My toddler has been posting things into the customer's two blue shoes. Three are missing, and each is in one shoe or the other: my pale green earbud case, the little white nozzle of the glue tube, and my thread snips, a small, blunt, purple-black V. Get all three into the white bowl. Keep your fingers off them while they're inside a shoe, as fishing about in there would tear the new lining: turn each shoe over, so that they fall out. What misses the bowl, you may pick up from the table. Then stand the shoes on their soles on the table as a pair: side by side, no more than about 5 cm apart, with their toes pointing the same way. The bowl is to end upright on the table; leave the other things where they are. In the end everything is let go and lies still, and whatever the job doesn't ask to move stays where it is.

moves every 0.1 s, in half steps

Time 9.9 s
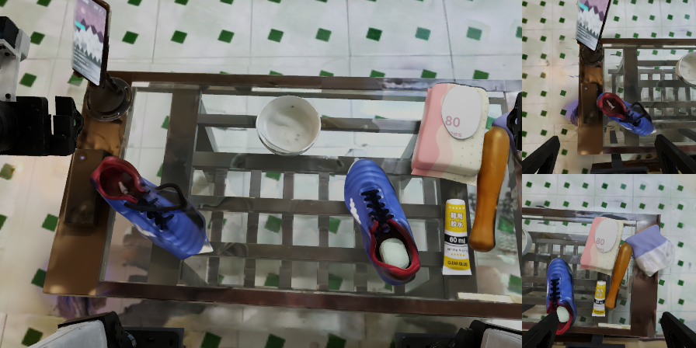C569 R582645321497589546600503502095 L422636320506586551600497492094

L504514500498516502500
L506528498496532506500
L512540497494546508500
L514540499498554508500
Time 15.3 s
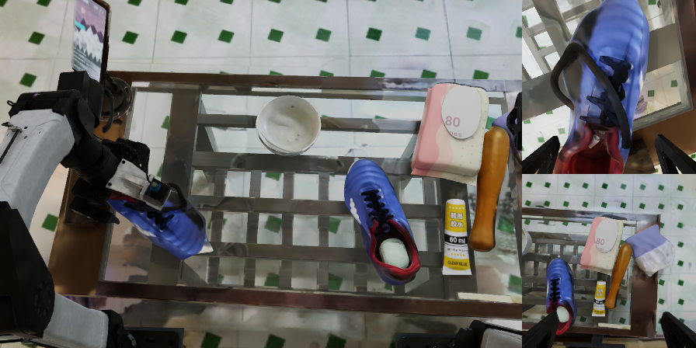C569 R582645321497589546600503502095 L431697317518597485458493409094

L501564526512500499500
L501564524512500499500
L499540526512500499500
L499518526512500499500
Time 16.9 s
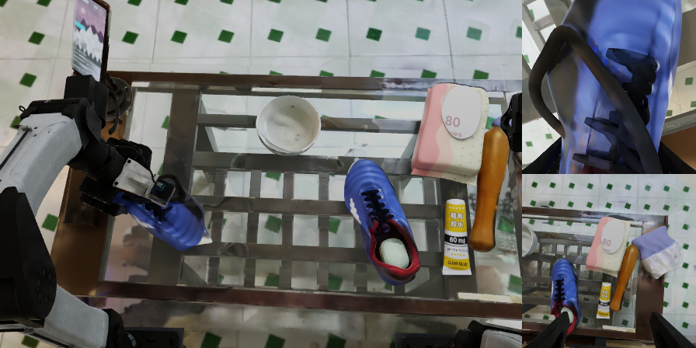C569 R577647322494588547600505504075 L431701322518598492458500409079

R425484514525492517500 L529398486493484480490
R415486517527492521500 L545414478488476469490
R411484519527492521500 L555428477486470461490
R413482523529494522500 L563438483488466455490
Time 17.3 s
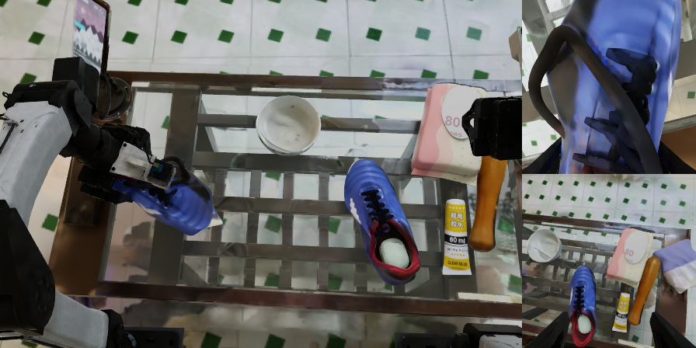C569 R564647324484582554599511511075 L436692324530595493465504406079

R415482525529494522500 L568438490489462453490
R417480525529494524500 L568436498493458450490
R417478525529494524500 L568432504495458448490
R415476527531494524500 L571432508497458446490
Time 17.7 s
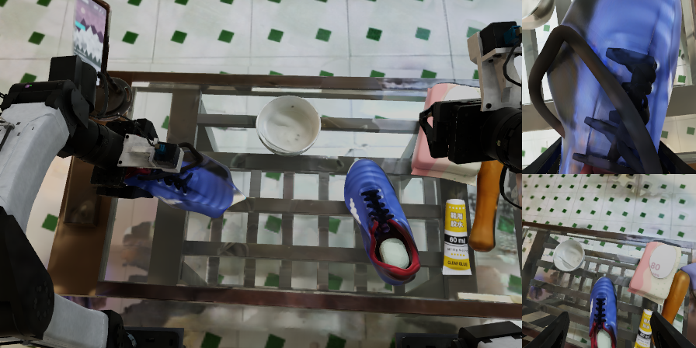C569 R550647326473575561596519519075 L443687325548587498483507402079

R415474527531494524500 L571436508497458444490
R417472526533496522500 L571440508495458444490
R419470528533496522500 L571438512497458444490
R421468528533496522500 L573434518499460444490
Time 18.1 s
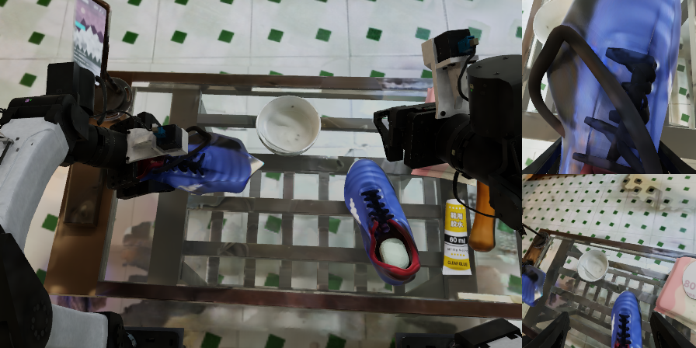C569 R536648328462565566593526528075 L451684325565576508505507400079

R424466530533498524500 L573430522501460442490
R422464530535498524500 L573428524503462442490
R419462528535496526500 L572426528503462442490
R420460530535496526500 L570422532505462442490
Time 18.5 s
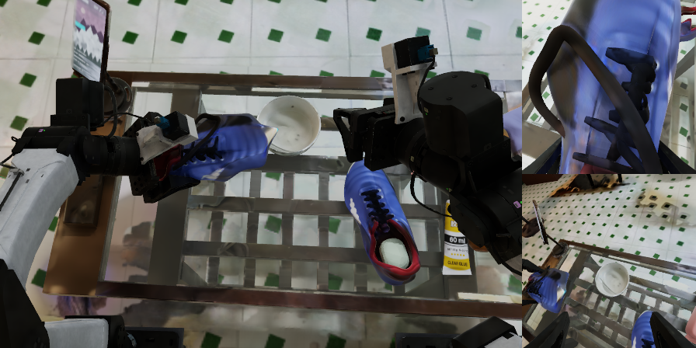C569 R522648330453554570588530536075 L459682326576561521526502403079

R422460530535496526500 L568416536507462442490
R418464532533496526500 L566414538509464441490
R418468530531496526500 L564408543513464441490
R421466528531496524500 L561406545515466443490
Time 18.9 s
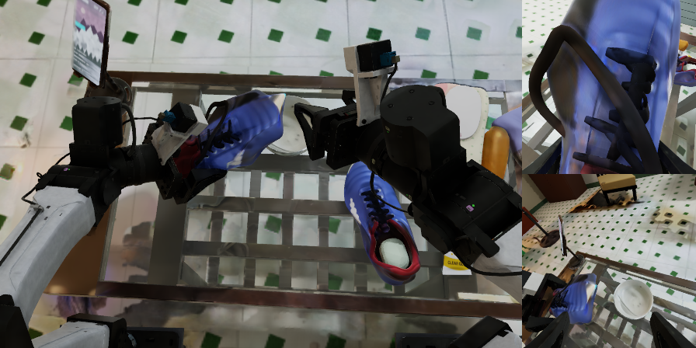C569 R509648333445541573583533544075 L469680327582545535543491410079

R433462526529498524500 L550404543517468449490
R445460521527500523500 L537404546520470457490
R467464518521502517500 L520410543522476469490
R471468514519500515500 L514414539525478475490
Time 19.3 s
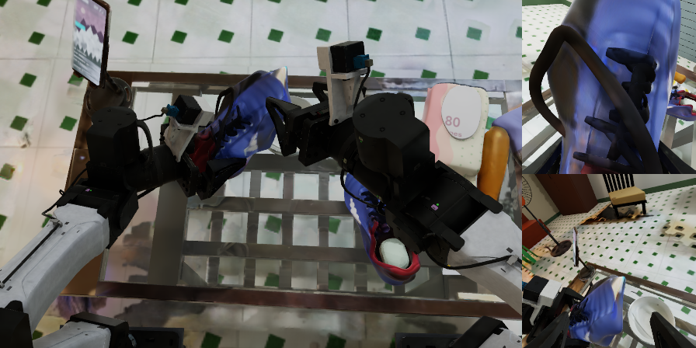C569 R501646335441530575580535549075 L475676329584533544551481416079

R475474511517500513500 L514420535525480477490
R472480509515500511500 L514428529523480479490
R474484507511500511500 L511430527523482481490
R478484507511500509500 L509430528523482483490
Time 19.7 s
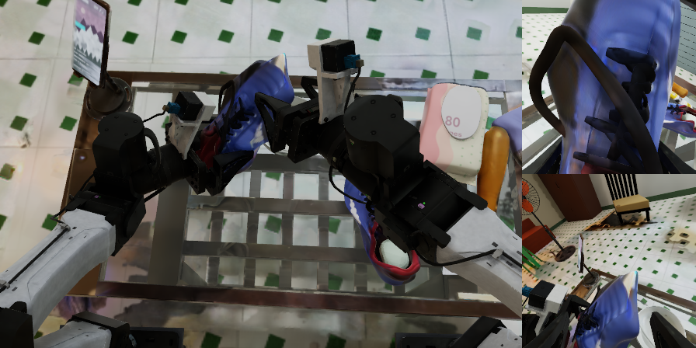C569 R497644336439525575578535552075 L478675330583528549555478420079

R480484507511500509500 L508430528523484483490
R478486505511500509500 L507432526523484483490
R480488505511500509500 L505434524523486483490
R486490503508500508500 L503438522523488487490
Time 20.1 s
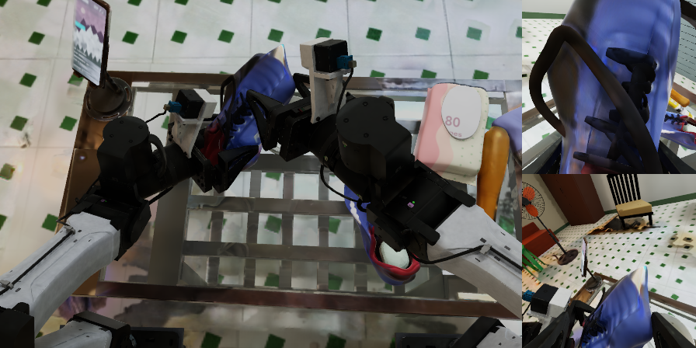C569 R494644337438521576577536553075 L479673331581524553558476422079

R492490502506500506500 L501440522523490489490
R494490500504500504500 L499442520524492491490
R494494498 L499444518522494491490
R494494498 L499444518522494491490
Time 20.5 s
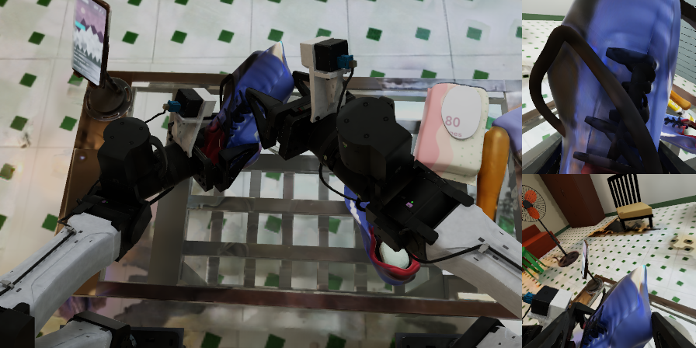C569 R494643337438519576577536554075 L479673332581523554559476423079

R494494498 L499446518522494491490
R496496498 L499448516522496493490
L501452512520496493490
R498504500 L503458510518498495490
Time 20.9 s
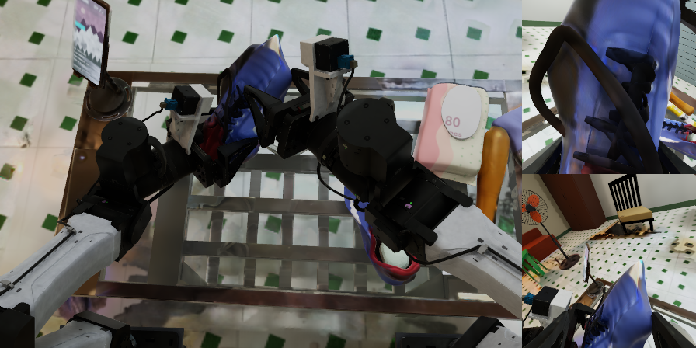C569 R494641338438516577576536554075 L479671333579520557561478424079

R498508498 L502464506514500495490
R498510498 L504470502512502495490
R500512498 L504474500510502497490
R500514498 L504478500508502498490
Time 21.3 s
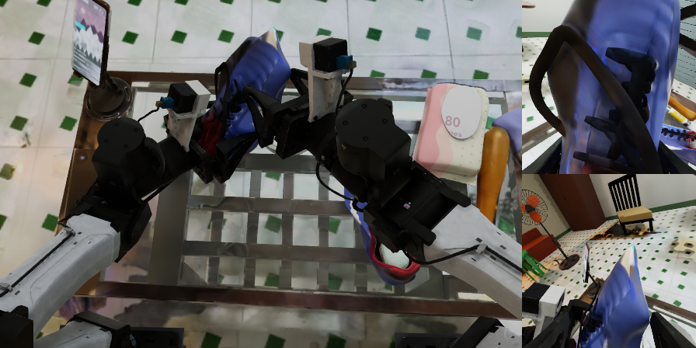C569 R493642337438517577576536554075 L479666334580514559561482423079

R502506500 L502494500
L500512500
R500492500 L500520500492500502490
R502492500 L500520500492500502490
R502492502 L500520500492500502490
R502492502 L500520500492500502490
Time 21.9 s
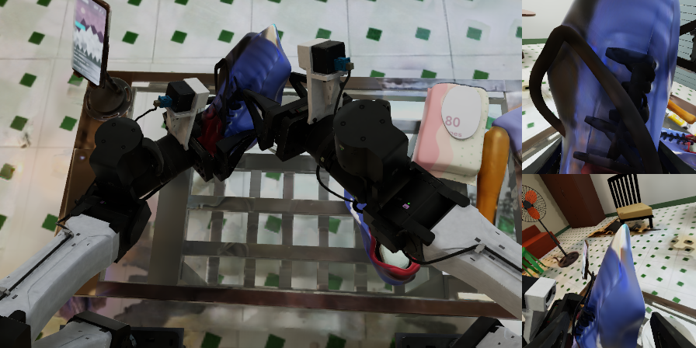C569 R493644337438519576576536554075 L480665334580513559560483422079

R502492502 L500518500492500502490
R502492502 L498512500
R500492500 L500506500
R500492500
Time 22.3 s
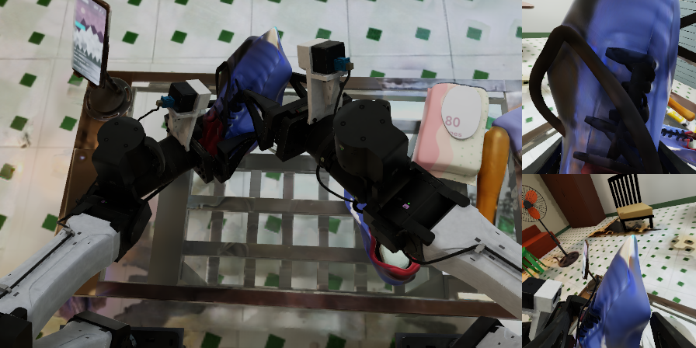C569 R493644337438519576576536554075 L480667334580515558560481422079

R500492500
R502492502
R502494500
R489502523509504512500
R478510545515510519500
R469518562515510519500
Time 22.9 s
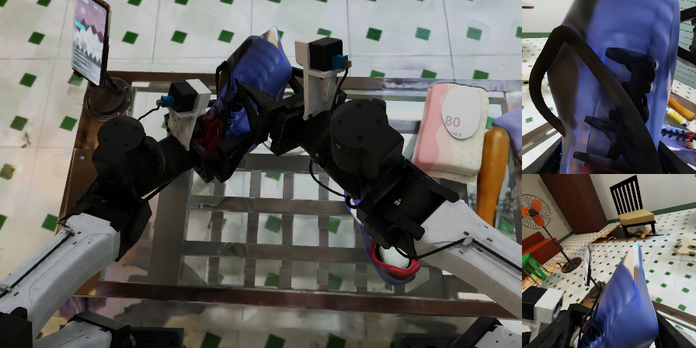C569 R491644340438513577575537554075 L480667334580515558560481422079

R466526566511510517500
R469504562511508513500
R471482560511506513500
R482464543511506511500
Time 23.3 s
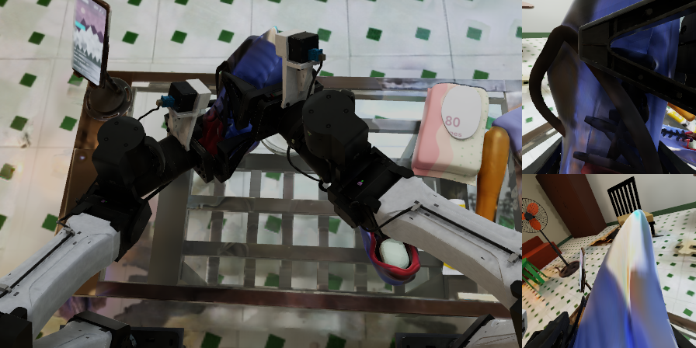C569 R485650349439510578575539553075 L480667334580515558560481423079

R491466527509504510500
R499480512506504506460
R501486510504504504460
R501486510504504504460
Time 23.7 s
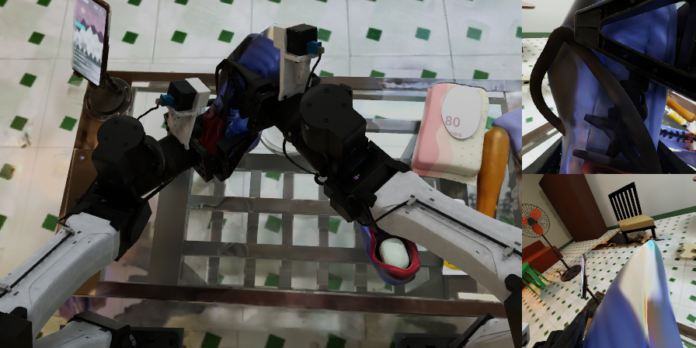C569 R484648350439508579575540554046 L480666334580515559561481423079

R501488510504504504460
R501488510504504504460
R501488510504504504460
R502488508504504504490 L502502496500502500516
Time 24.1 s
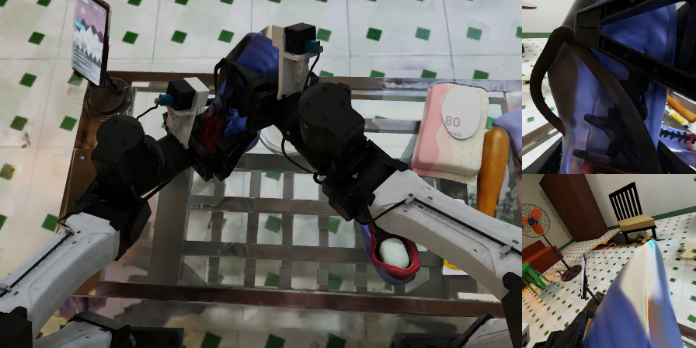C569 R484648351439508579574540554046 L479666334579515559561481423079

R504488508504504504490 L504502494500502500516
R504488506504504504490 L504502494500504500515
R502482500 L498510498
R502478498506498504490 L498510496
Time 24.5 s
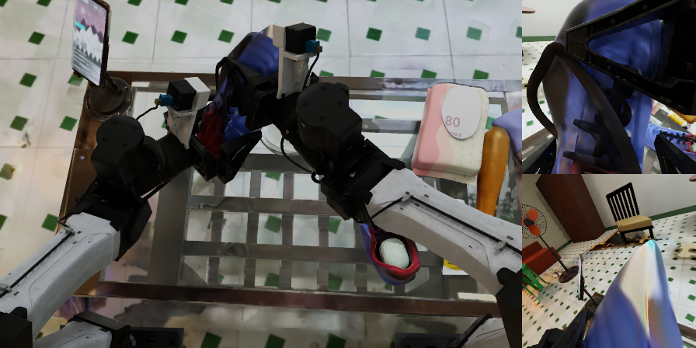C569 R484649352441508580575540552046 L480665334580513559560482422094

R502480498 L498510496
R500480498 L475506479
R502480498 L452500461
R502482498 L435498441
R504488504505498490490 L430506434492502502500
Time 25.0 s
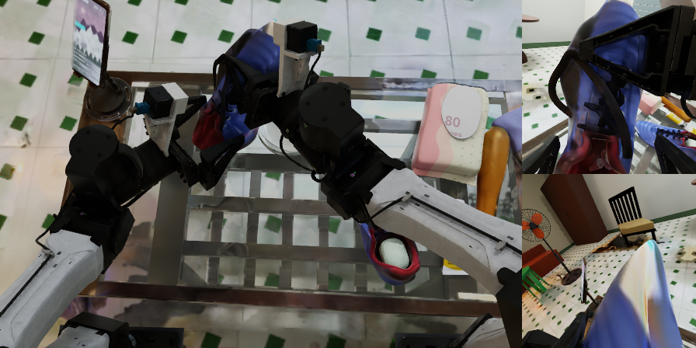C569 R484647352440505580574540553046 L472660329580509559560485422094

R508494508505496478490 L432518434488504503500
R504496508506492470490 L431532438482502505500
R502506504506488464490 L431536438480502505500
R500514498504484460490 L432536436478504503500
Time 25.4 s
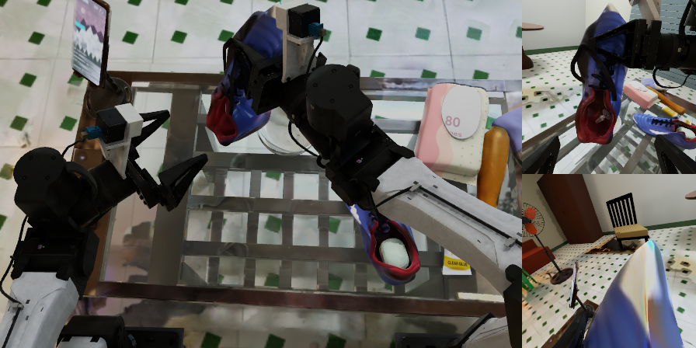C569 R487643356442506581579529555046 L460655321579508561561489422094

R498520496504482458490 L434538433478504501500
R500522496506482458490 L438536433476506499500
R502524498508484458490 L440528431478508497500
R504528500508484458490 L442514431482508497500
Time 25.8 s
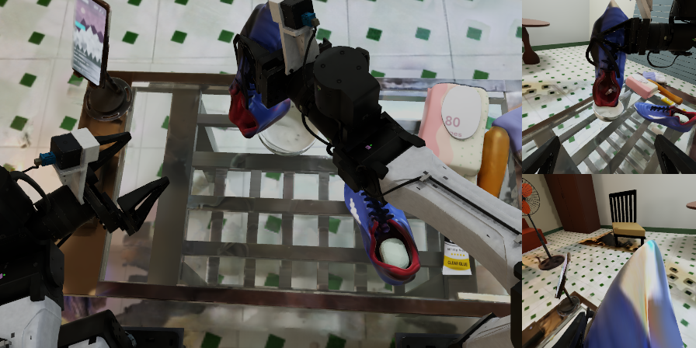C569 R489644359440512579580512559045 L447655313577512563564490424094

R512536507512484455490 L469516444484510495500
R519544513517482453490 L500524456483512491500
R519556515521482449490 L518530463483512489500
R515566513523480447490 L515520475487506491500
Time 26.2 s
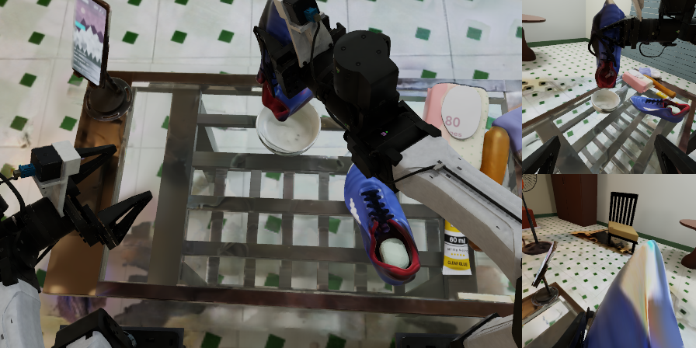C569 R496644363441513580579489560045 L444656309579513559561488421094

R494574498523480447490 L509514483490502493500
R479578485523478447490 L505512490490500493500
R462576468525480447490 L504514492488500493500
R450568457525480449490 L504516492488500493500
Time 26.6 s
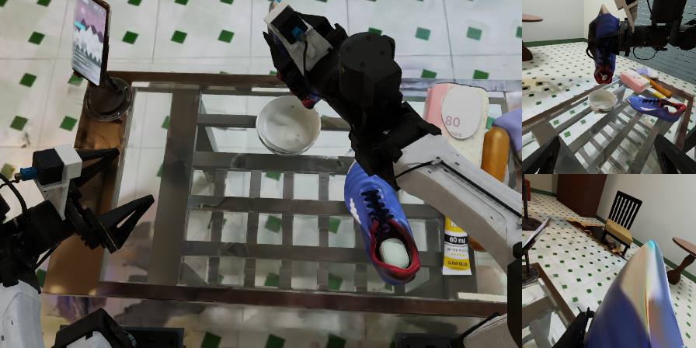C569 R496649364440515579570462561045 L444656307580513558560486421094

R437564445527480448490 L504514494490500495500
R435562443527482448490 L502510496494500496500
R443568445527486446490 L500508498
R447572449527490446490 L498504500
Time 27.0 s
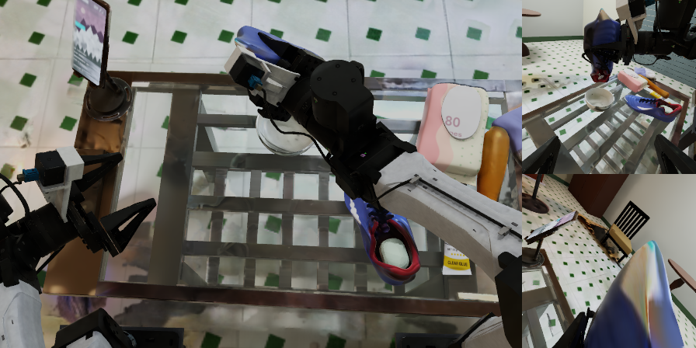C569 R486651356437515576554439558045 L445657307581513558559482421094

R453580450529490446490
R453584450529490446490
R457590452529492446490
R459588452529492446490
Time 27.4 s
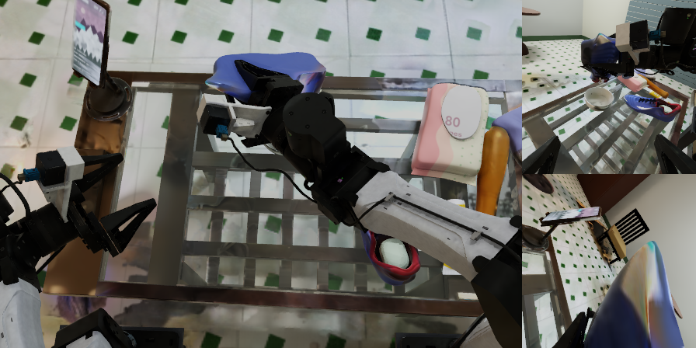C569 R479658349437517576537420548045 L445658307581513557559482421094

R465588454531490446490
R469590454531490446490
R474594457531490446490
R476596457531490446490
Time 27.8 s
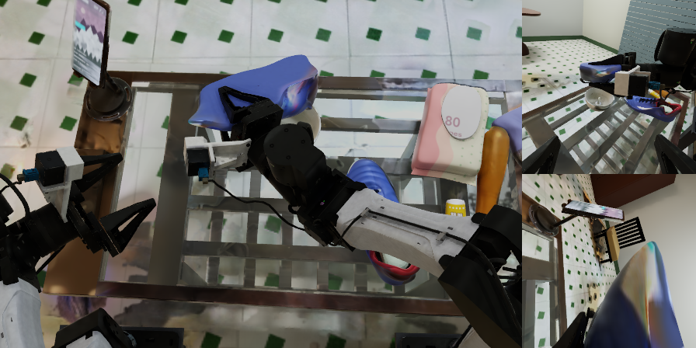C569 R474667344437517576516407534045 L445657307581513558559482421094

R480598457531490446490
R484598459533490446490
R488596461531490448490
R490592462527490452490
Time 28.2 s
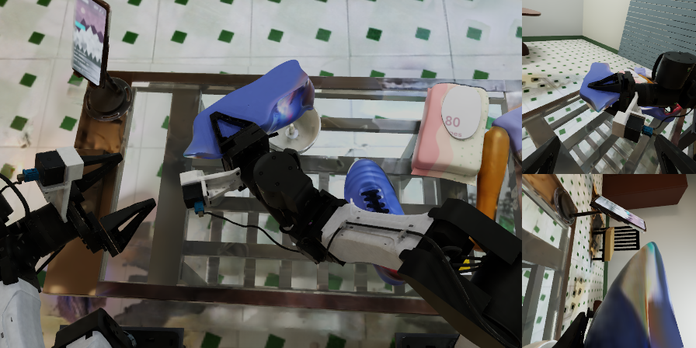C569 R471677340438519577494402519045 L445657307581513558559482421094

R494582466522490461490
R496574468516492469490
R501558474509494477490
R501548476503494482490
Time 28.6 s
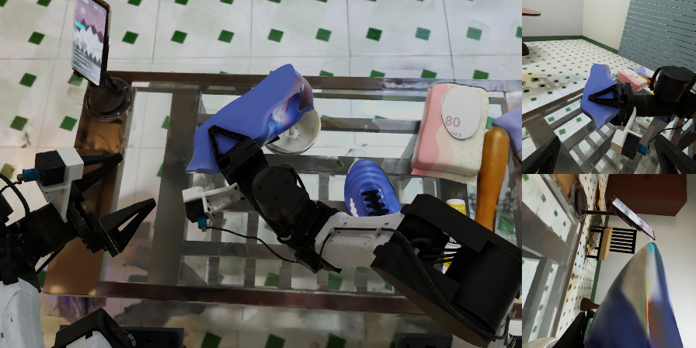C569 R471682338439518577484402509045 L445657307581513558559482421094

R503518486490498499490
R506498492477500513490
R508478500465502524490
R508456504460504532490
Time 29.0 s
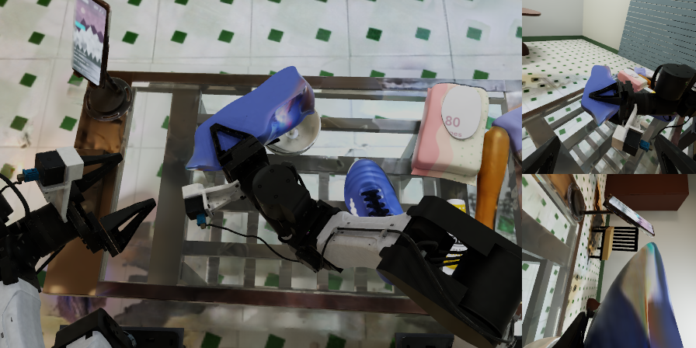C569 R471680339439518577491402516045 L445657307581513558559482421094

R511442513460504538490
R513448513458504540490
R517464513454500539490
R519478513450500537490
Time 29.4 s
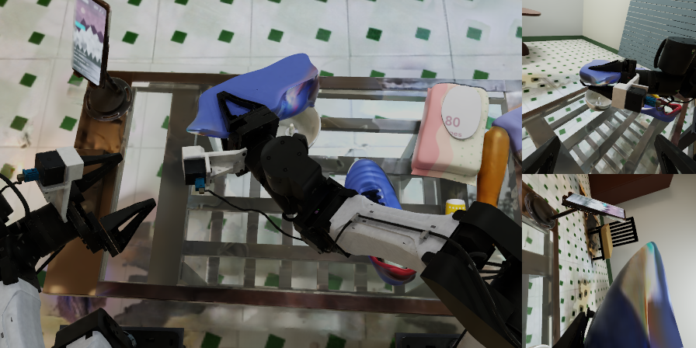C569 R475667345440514579517406530045 L445657307581513558559482421094

R521478515450498537490
R523474515450498539490
R525474517452498539490
R527478517452498541490
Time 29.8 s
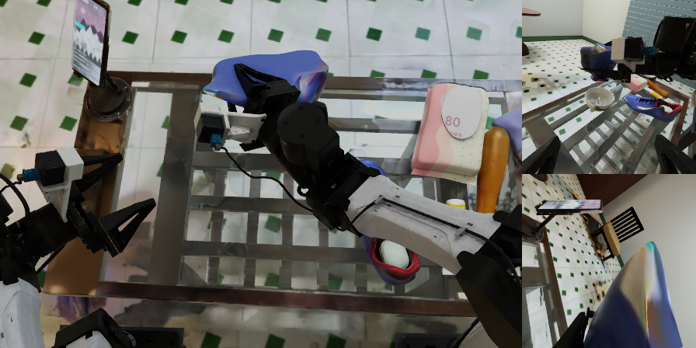C569 R481659352440515579538419544045 L445657307581513558559482421094

R531482518452498541490
R533486518452498541490
R533488518452498543490
R533486518452496543490
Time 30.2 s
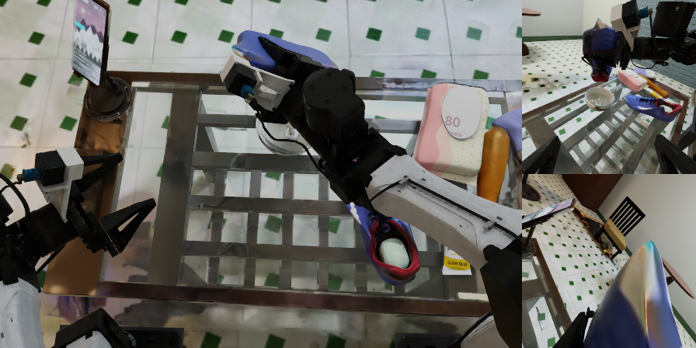C569 R489654359441516579557438554045 L445657307581513558559482421094

R531488516452496545490 L515502511
R531490516452496545490 L529506522
R520488505452496547490 L540512532
R508486494454496547490 L534510542498492502500
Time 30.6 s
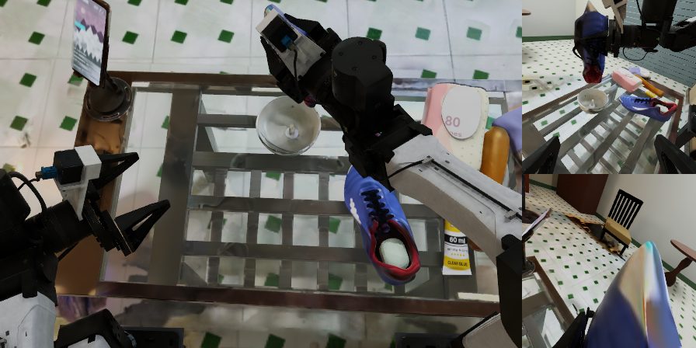C569 R496651366441516579571463560045 L451659308584512553555482418094

R487482477454496547490 L527504553498486502500
R472476463454498547490 L525508557498484500500
R457474450455498549490 L525510559498484500500
R447476441455500549490 L527512559500484500500
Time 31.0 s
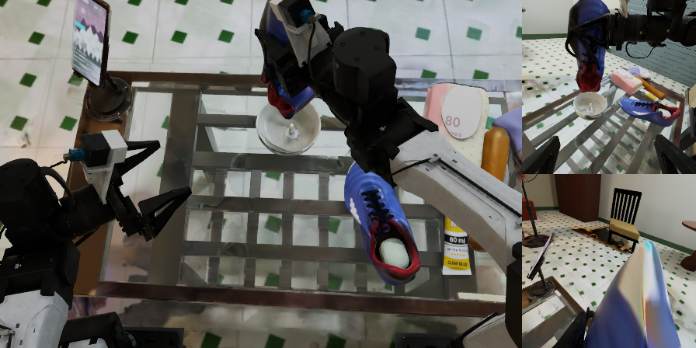C569 R494646363439515578578491563045 L457660313584514552554481418094

R447488439454502545490 L525510555502482500500
R455500446458504538490 L521508549504482502500
R468506456462506532490 L514502543504482502500
R476512463467506526490 L508500538504484500500
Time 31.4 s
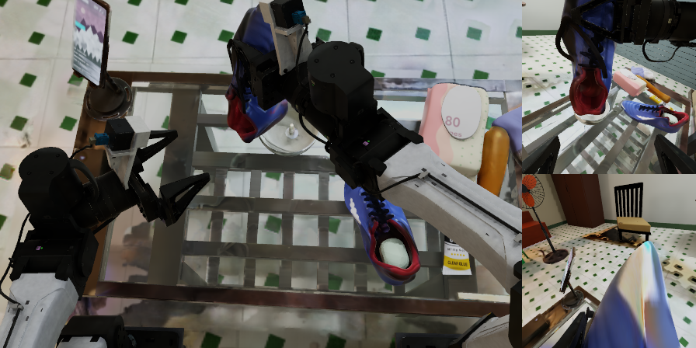C569 R486645357438515577578516561045 L463662318583515553555479419094

R480510467473504521490 L506500532504486500500
R482508469477502517490 L506498528506488500500
R484510469479500515490 L505500524506490500500
R484510467481500513490 L505500524504490500500
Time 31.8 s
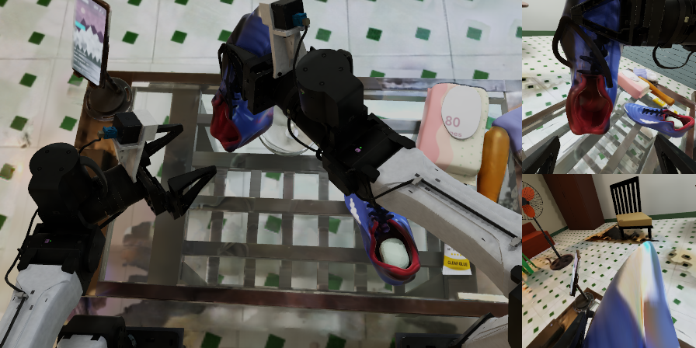C569 R484645355438515577578527557045 L464663321583515554556480420094

R482512467481500513490 L505500522504490500500
R484512467483500511490 L505500520504490500500
R488512471486498507490 L501496518504490500500
R493512476488498503490 L497496514504490500500
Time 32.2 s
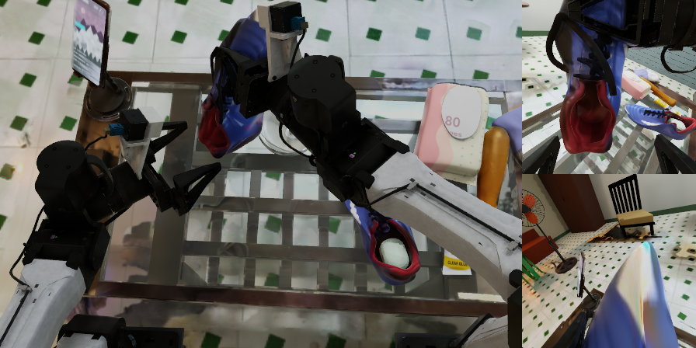C569 R482645353439515577577534554045 L466663322582515555557480420094

R497512478490498501490 L497496512504490500500
R497512478492496498490 L497496512504492500500
R495514478492496498490 L497496510504492500500
R495514476492494498490 L496498508502494500500
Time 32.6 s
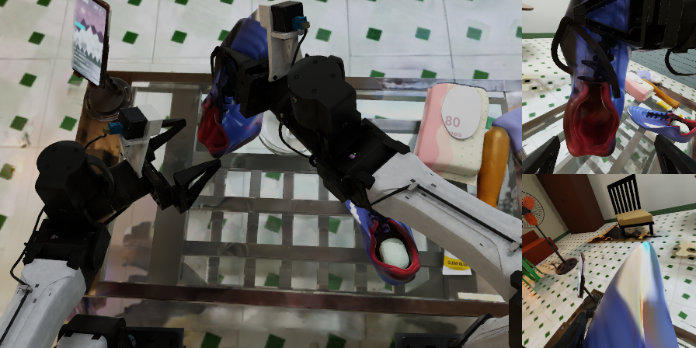C569 R482644353439515578577535554045 L466663323581514557559481421094

R495514480492496498490 L498500506
R497518486494496496490
R498522492494498496490 L500504500
R500520496496498496490 L500504498
